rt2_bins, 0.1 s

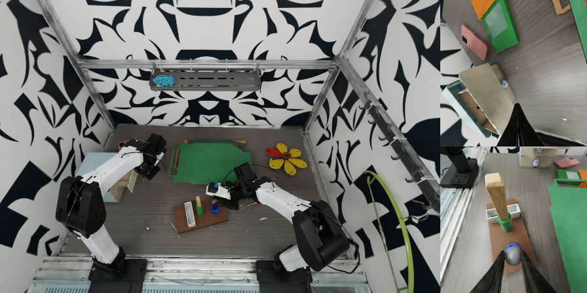R 234 -52 117, 0 74 -67, 100 1 2, 26. L 351 264 139, 22 40 -89, -45 -76 -46, 0. Camera -114 -63 914, 62 0 -78, 1 -100 1

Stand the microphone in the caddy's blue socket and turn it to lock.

0 128 129 128 128 128 142 255 127 128 128 128 128 127 255
